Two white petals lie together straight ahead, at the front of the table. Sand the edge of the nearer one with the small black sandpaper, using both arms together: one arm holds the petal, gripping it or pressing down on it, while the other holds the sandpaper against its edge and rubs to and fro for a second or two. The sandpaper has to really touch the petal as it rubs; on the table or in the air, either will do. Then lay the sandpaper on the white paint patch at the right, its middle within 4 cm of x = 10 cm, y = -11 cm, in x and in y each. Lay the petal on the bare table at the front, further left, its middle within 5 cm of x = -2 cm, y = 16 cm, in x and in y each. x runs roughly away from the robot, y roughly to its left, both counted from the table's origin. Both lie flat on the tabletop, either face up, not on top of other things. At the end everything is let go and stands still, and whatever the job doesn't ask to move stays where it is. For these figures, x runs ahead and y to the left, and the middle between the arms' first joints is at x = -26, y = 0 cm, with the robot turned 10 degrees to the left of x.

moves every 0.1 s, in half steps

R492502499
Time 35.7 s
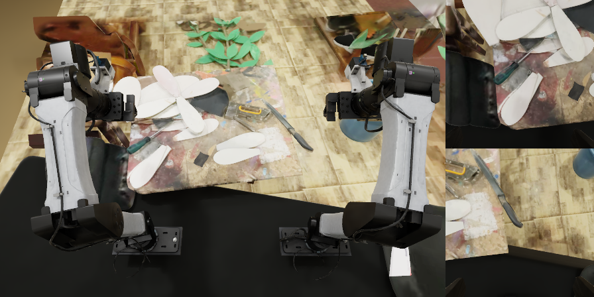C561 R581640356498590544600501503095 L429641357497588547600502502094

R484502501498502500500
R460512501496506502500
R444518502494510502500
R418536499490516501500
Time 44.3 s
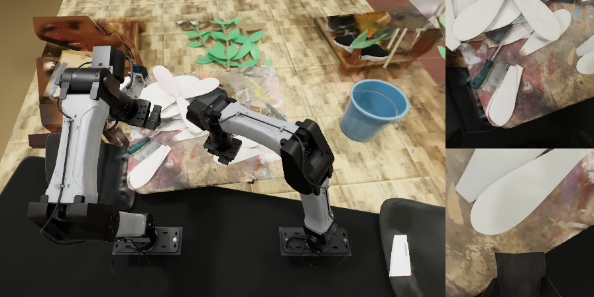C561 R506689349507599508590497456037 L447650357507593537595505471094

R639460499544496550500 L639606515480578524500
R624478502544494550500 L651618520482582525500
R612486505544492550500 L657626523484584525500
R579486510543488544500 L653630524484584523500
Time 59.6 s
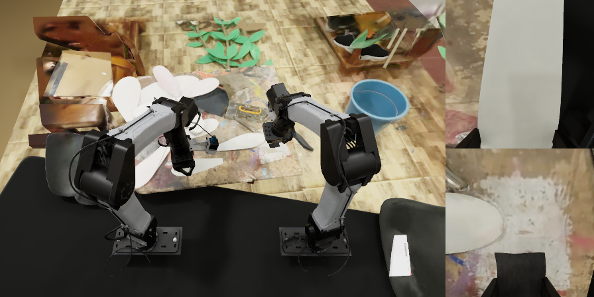C561 R546703372495599515599502516037 L470697344511598485519484403063

R528538470487490491500 L462562579536482521490
R519536467486494495500 L466566580534482521490
R516532469486496497500 L468568580534482521490
R516528471488498497500 L468560580534482521490
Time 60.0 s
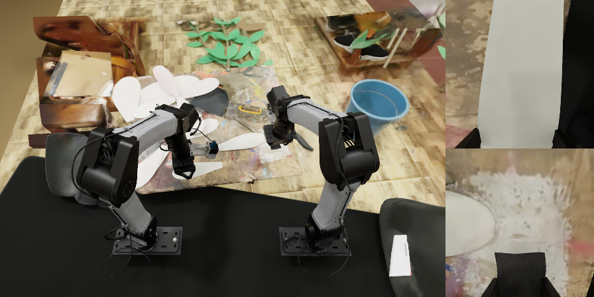C561 R547706372497599514598500519037 L469704344510599486518485403063

R516526471488498497500 L466552578535480519490
R516524469486500497500 L468542580535480519490
R516520469486500497500 L466538578533480519490
R517520467486500497500 L466536576530480520490
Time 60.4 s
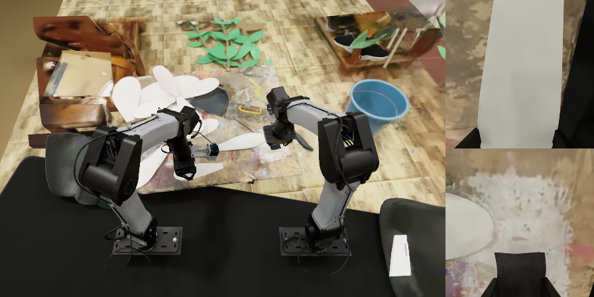C561 R547706372497599515598500519037 L470707345511599488518487403063

R517518467486500497500 L464532571528480520490
R515518467486500497500 L462528569528480520490
R512514471488500499500 L463526567528480520490
R508508479490498499500 L463524567528480520490
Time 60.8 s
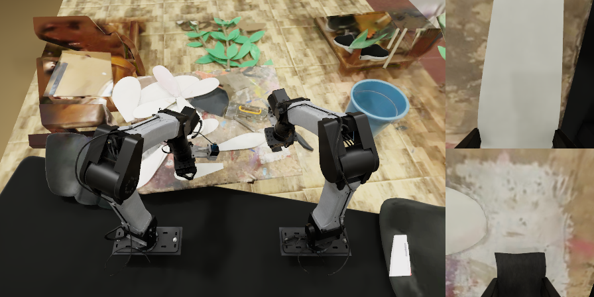C561 R549708370498599512598500519037 L470708346511599488518487403063

R505506484492498499500 L463524567528480520490
R501502490 L463524567528480520490
R498500496 L467520564528482520490
L471514558527484518490
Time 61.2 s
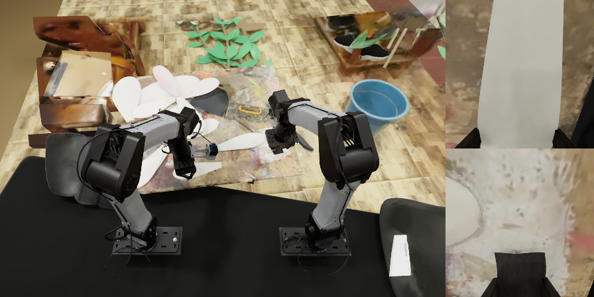C561 R549709368499600509598499520037 L468710348507599492522491403063

L478506550523488514490
R498498502 L485504541519492510490
R498498504 L488502529513496507490
R498498504 L493502517508500505490
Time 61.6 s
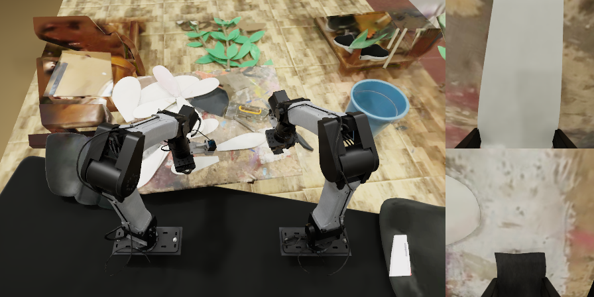C561 R549709368499600509598499520037 L466711354503600501526500404063

R498498504 L498500506
R498498504
R498498504
R498498504
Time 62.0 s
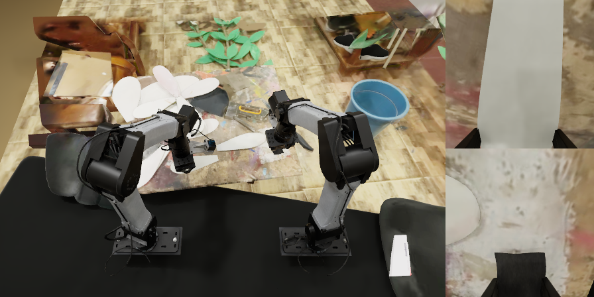C561 R549709368499600509598499520037 L465711354502600502527501404063

R498498504
R498498504
R498498504
R498496504502500500514 L502498498500500500514
R498494504 L502496498
R500492504502500500508 L502492498500500500509
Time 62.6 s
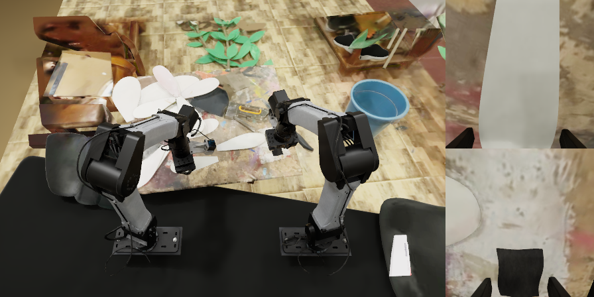C561 R549709368499600509598499520050 L465711354502600502527501404075

R500490502 L500490498
R500476500 L500474500
R500462498 L502460502
R500436496500500500514 L502430502502500498506
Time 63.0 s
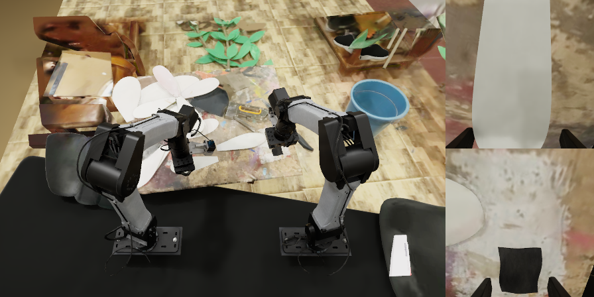C561 R549706369499600509598499520053 L464709353501600499527499404076

R501414490502500500514 L502406504504500496506
R507392464502500500523 L494388479506500496511
R515380441502500500516 L484384453502500498508
R521390411500502500523 L470396421498500500511
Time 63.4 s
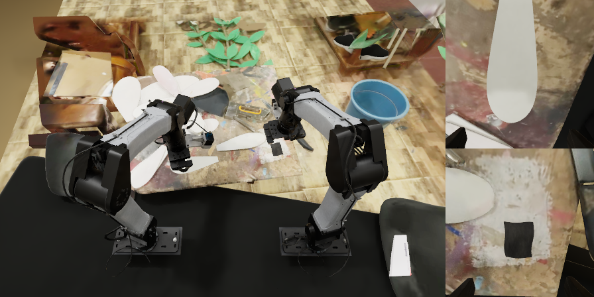C561 R550692366498599511598500520082 L464694351502600503527502404089

R524404398498500500515 L465406407496500500507
R521434407496500500508 L470432419
R521462417492500497500 L475454434
R515490443490500497500 L483480457494500502500
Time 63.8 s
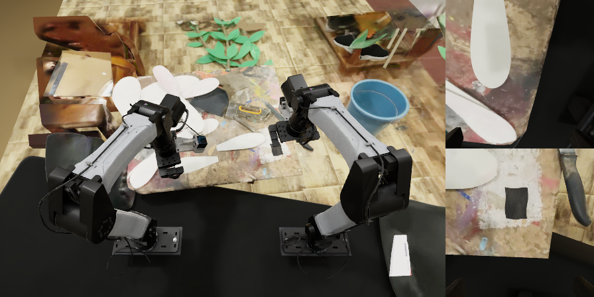C561 R552680356498599513598500520094 L460683341502600504527503404094

R509502461490500497500 L490494473494500502500
R506504474494502500500 L495498486
R504504480 L497498492
R503502482 L498498494
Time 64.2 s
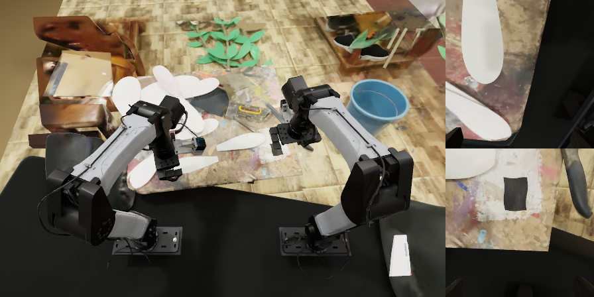C561 R553680354498599511598500520094 L459683339501600501527501404094

R501502482 L498496494
R501500486 L498496494
R501496492 L498496496
hold
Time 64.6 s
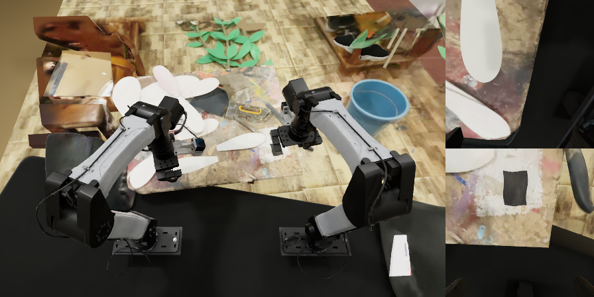C561 R553680352498599510598500520094 L459682338502600502527501404094

hold
hold
hold
hold
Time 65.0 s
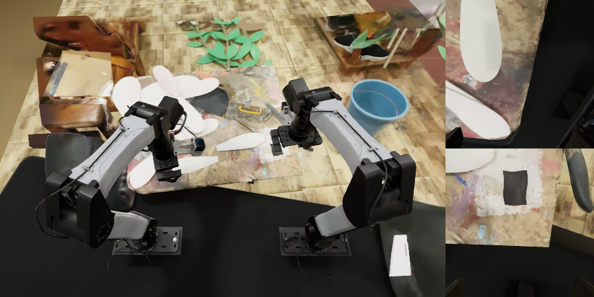C561 R553680352498599510598500519094 L459682338502600502527501404094

hold
hold
hold
hold
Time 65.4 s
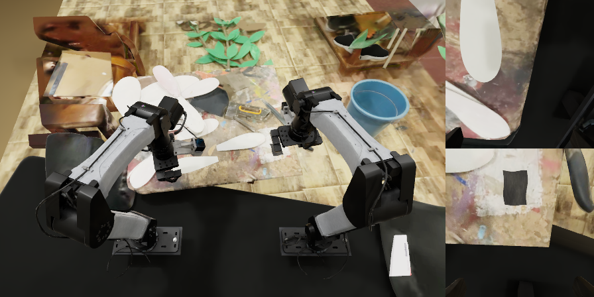C561 R553680352498599510598500519094 L459682338502600501527501404094

hold
hold
hold
hold
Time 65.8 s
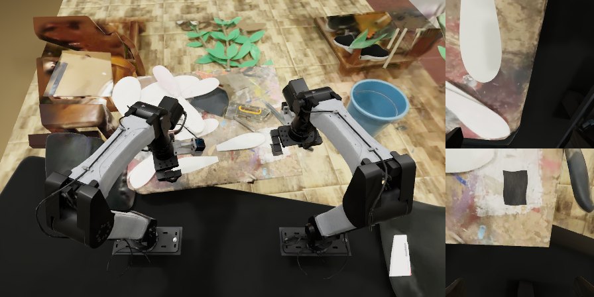C561 R553680352498599510598500519094 L459682338502600501527501404094

hold
hold
hold
hold
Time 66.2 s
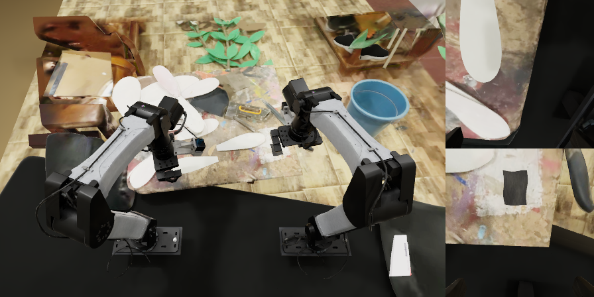C561 R553680352498599510598500519094 L459682338502600501527501404094

done
